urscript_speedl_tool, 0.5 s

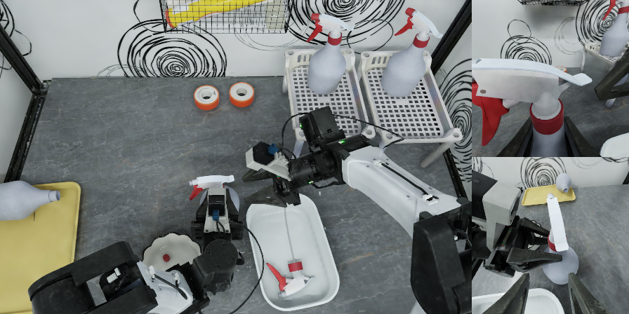R 31 683 318, -88 46 -13, -9 12 99, 48. L -34 718 319, -1 9 100, 100 1 1, 34. Camera 845, 0 87 50, 100 0 0

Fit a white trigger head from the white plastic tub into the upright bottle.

speedl(in_tool([0.001, 0.001, -0.001, 0.00, 0.00, 0.00]), a=5) # right
rq_move(116) # right
speedl(in_tool([0.001, 0.007, 0.001, 0.10, 0.02, -0.03]), a=5) # left
rq_move(177) # left
